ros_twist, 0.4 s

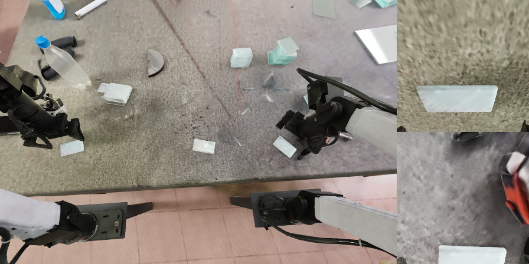R 227 -347 42, 13 -14 -98, -69 -72 1, 91. L 245 391 43, -26 -6 -96, 21 -98 0, 90. Camera 60 -3 574, 35 -5 -94, -6 -100 3

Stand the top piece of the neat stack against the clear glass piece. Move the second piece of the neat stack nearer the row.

right_twist: {linear: {x: -0.045, y: 0.022, z: 0.003}, angular: {x: 0.00, y: 0.00, z: -0.05}}
right_gripper: {position: 0.092}
left_twist: {linear: {x: 0.004, y: 0.001, z: 0.000}, angular: {x: 0.00, y: -0.01, z: 0.00}}
left_gripper: {position: 0.092}
